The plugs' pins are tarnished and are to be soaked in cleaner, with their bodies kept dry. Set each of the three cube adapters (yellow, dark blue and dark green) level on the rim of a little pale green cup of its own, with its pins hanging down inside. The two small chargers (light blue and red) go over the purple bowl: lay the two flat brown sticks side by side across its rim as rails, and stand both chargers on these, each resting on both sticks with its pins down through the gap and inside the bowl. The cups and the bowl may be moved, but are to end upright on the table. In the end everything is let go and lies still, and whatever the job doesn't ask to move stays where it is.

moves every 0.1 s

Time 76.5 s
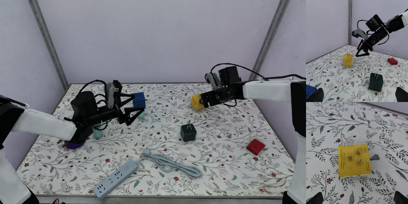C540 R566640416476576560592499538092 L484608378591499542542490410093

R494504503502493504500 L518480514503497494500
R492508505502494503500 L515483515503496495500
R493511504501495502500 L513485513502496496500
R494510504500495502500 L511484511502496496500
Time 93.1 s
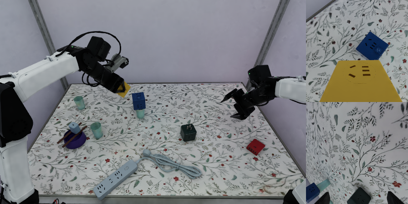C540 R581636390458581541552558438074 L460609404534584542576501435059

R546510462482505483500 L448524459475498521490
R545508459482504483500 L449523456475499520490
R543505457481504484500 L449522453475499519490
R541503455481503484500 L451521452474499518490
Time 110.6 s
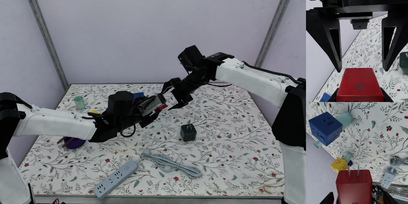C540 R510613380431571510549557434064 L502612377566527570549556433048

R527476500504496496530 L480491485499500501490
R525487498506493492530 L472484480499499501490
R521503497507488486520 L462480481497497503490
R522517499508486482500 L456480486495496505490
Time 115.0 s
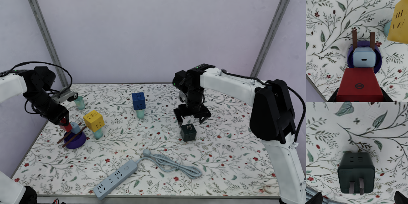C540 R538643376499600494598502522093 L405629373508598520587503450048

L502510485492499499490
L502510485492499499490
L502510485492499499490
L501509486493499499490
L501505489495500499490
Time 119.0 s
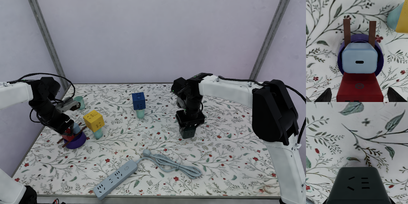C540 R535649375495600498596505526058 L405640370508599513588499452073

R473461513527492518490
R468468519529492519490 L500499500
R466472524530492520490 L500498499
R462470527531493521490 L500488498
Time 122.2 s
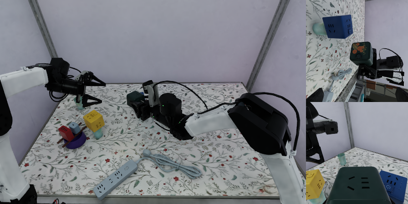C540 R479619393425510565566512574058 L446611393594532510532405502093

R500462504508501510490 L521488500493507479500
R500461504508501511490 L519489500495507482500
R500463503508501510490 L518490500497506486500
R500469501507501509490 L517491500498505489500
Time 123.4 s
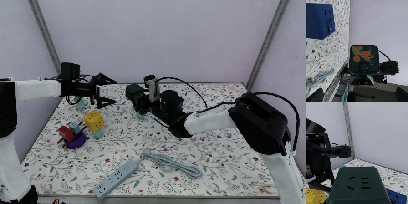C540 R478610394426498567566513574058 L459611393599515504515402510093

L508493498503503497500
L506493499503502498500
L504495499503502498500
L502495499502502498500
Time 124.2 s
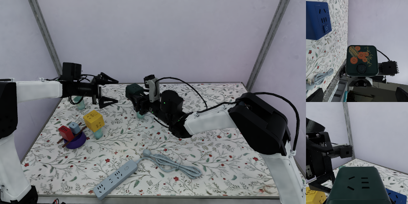C540 R478610394426498567566513574058 L461611393599514503514401509093

L500496499
L505497500502502499500
L510497500503502499500
L519498500503503498500
L526500500502503498500
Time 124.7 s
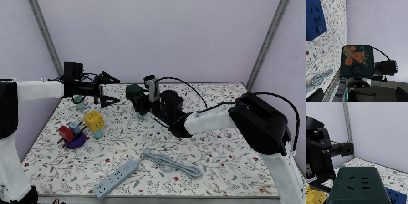C540 R478610394426499567566513574058 L464609393599513501513401505093

R500498500 L530503502
R500498500 L530508505
L529511507
R500498500 L528511509499497501500
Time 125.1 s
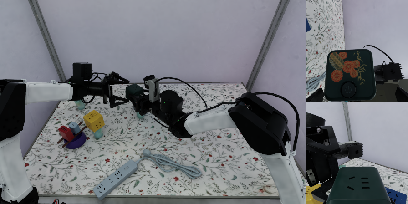C540 R478610394426499567566513574058 L474609391599511497511401504093

R500498500 L522509509499496501500
R500498500 L518507510500496501500
R500498500 L510505510500496501500
R500498500 L505504510500496501500
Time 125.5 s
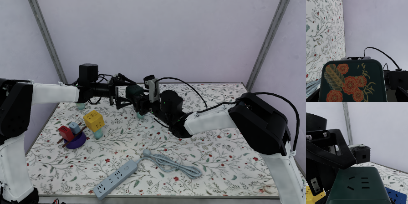C540 R478610394426499567566513574058 L479611391599512497512401504093

R500498500 L502503510500496501500
R500498499 L501502509500497501500
R500498500 L501502508500497501500
L501502508
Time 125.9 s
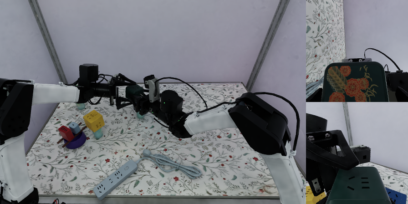C540 R478610394426499567566513574058 L479611392599512499512401505093

L501502507
L501500506
L501498504501499500460
L501497502501500499460
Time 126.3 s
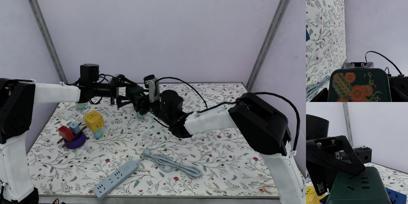C540 R478610394426499567566513574058 L479612394599513501513401505069

L501498500500500499461
L500499499500500499484
L500499499501500499484
L500499499501500500484
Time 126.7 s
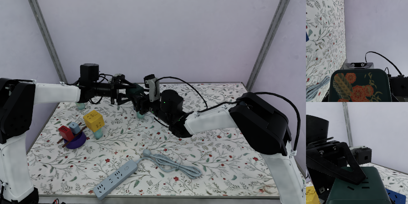C540 R479610394426499567567513574058 L479612394599513501512401505058

R500501499500499500523
R500501499500499500523
R500502499500499500520
R500503499
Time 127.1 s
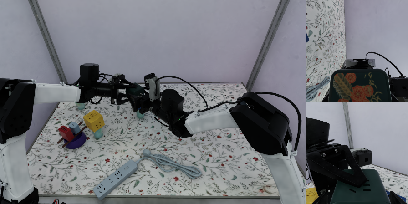C540 R479608394426497567566512574079 L479612394599513501512401505058

R500506499
R500507499 L500500498
R505508495
R511508490
R521510481 L494500498
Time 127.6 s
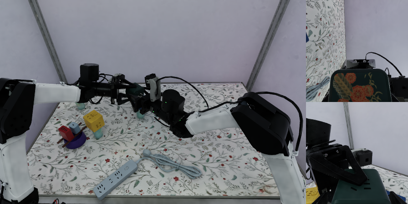C540 R480608392426497567566512574079 L479612394599513501512401505058

R529511473 L487499498
R530508472 L474498501501500501490
R528505473 L463496502502499501490
R523499476500500500514 L455494510506496503490
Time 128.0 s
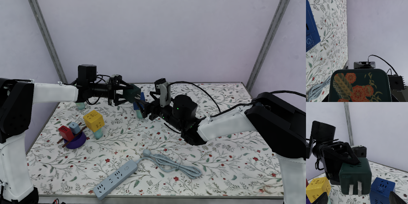C540 R489608385425497566566512574081 L474614396599514503514401505058

R520498478499500499514 L453490514511494505490
R516498482499501499510 L459489517516492507490
R514500485 L465487521520491510490
R510508491497501497500 L467486527523489512490
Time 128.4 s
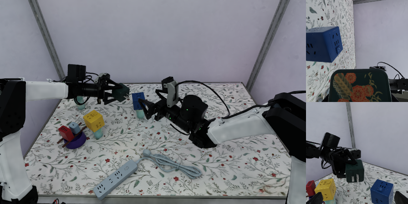C540 R493601379425494566565513575092 L461616402597521514522402496058

R507516496496502496500 L467486531524488514490
R504520500496502496500 L464488533524488516490
R503523501496502495500 L462490533523488518490
R503524501496502495500 L461492532522489520490
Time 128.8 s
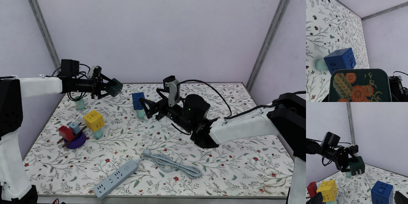C540 R494600378425493565564513575092 L452615411591530529537409480058

R503524501496502495500 L459495530521489521490
R502522501496502495500 L458498528519490522490
R501517501497501496500 L456501527518490523490
R500512501498501497500 L454500526517491524490
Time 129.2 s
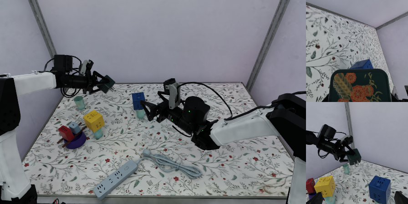C540 R495603378426496567566513574092 L441615419580541543556423470058

R499510501 L452501525516491525490
R499508501 L450502523515492526490
R498506500 L449504522513493527490
R498505500 L448504519511494528490
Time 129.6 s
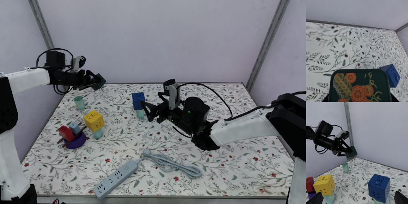C540 R495604378426497567566513574092 L428615424566551555574443465058

R498505500 L447504518510495529490
R499504501 L446506514508496529490
R499503501 L445507512507496529490
L445509509505497529490
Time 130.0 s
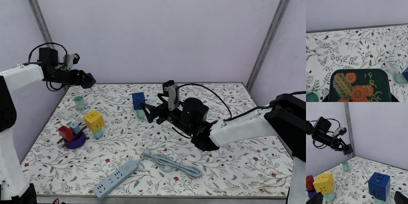C540 R495606378426499567566513574092 L414616428549561562587467464058

L445509507504497530490
R500498500 L450513505503498527490
R500498500 L456515504502499523490
R500498500 L465515503501499518490
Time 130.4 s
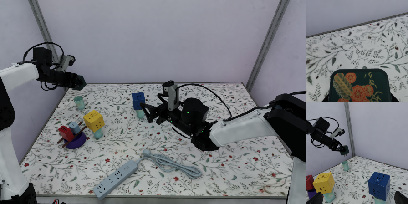C540 R494606378426499567566513574093 L402619429533568565593490464058

R500498500 L475518502500499513490
R500498500 L483520501499499508490
L488521501499499505490
R500498500 L490520502499499503490
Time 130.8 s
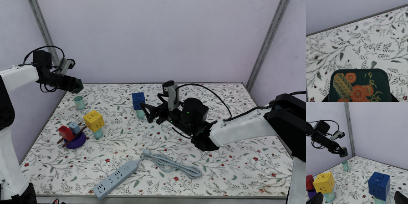C540 R494606378426499567566513574093 L399623428527571564593497464058

L491515503
L491513504
L492511504
L492512504
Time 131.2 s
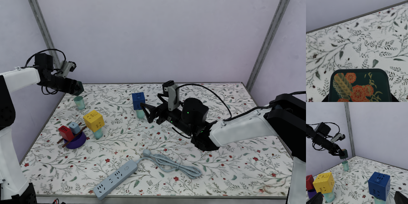C540 R494606378426499567566513574093 L399626428527572564593498463058

L492512504
R500498500 L492510503
L492507503
L492505503
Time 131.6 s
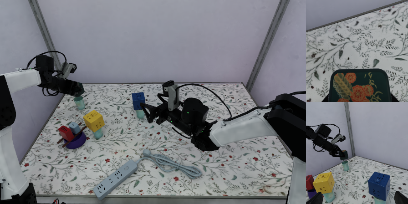C540 R494606378426499567566513574093 L399628429527572564593498463058

L492504503
L492504503
L493504502
L495504501
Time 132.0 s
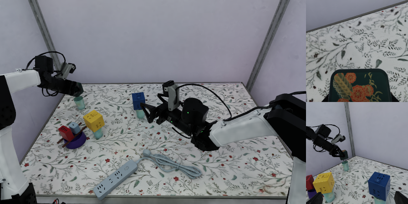C540 R494606378426499567566513574093 L397628429526572565593499464058

L498502500
hold
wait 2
L500503501
L500507501501501500490
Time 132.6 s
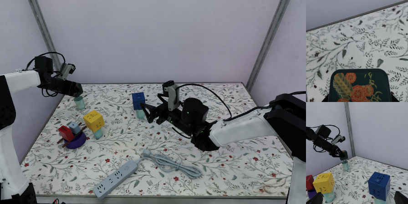C540 R494606378426499567566513574093 L397629429525572565594499465058

L500512501
L500517500
L500516501
L500512502
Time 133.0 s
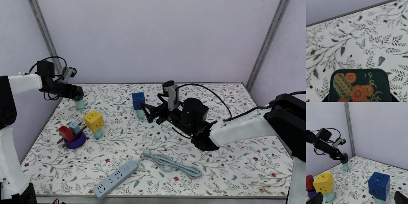C540 R494606378426499567566513574093 L397634429525572564593499464058

L500506502
L500501502
L500499502
L500498501
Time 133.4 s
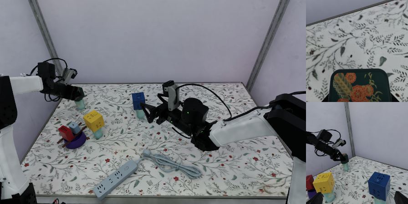C540 R494606378426499567566513574093 L397635429525571565593499464058

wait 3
L501500500
L501502500
L501504500
L501504500
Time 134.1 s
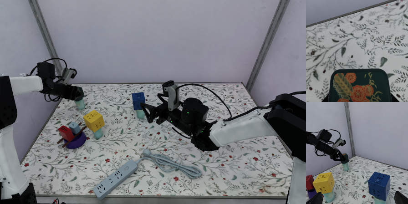C540 R494606378426499567566512574093 L397635429525571566594500465058

L502504500
L502503500500500499533
L502501500500500499533
L502501500500500499528
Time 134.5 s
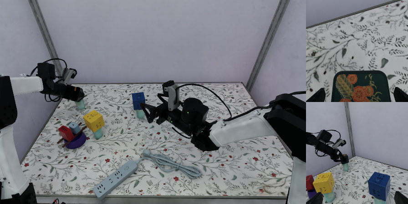C540 R494606378426499567566512574093 L396635430525570567594500465089

L502503497
L502503497
L502503496
L500495494
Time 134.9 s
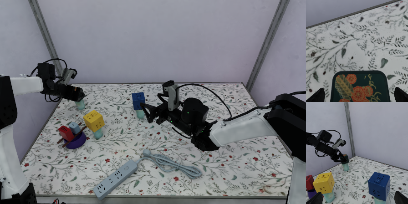C540 R494606378426499567566512574093 L397636430525570567593500464089

L498488490
L495473482
L492459474
L491447472
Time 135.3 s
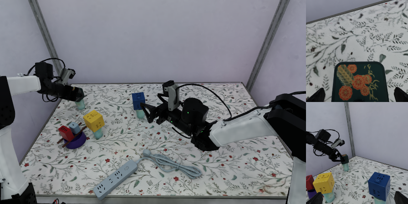C540 R494606378426499567566512574093 L395633427526572565594498465089

L493442474
L496448478
L498455483
L498459487
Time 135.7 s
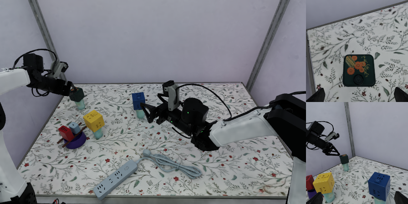C540 R494606378426499567566512574093 L393621422526571565594497465089

L498460488
L499466490
L500471492
L500476495503501501500
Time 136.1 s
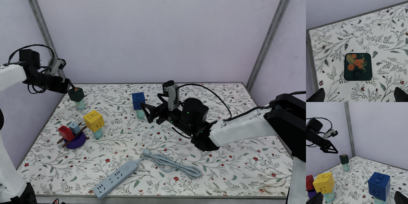C540 R494606378426499567566512574093 L393618420526572564594497465089

L500478496503501501500
L499477497504501502500
L499477497504501502500
L499477498504501502500
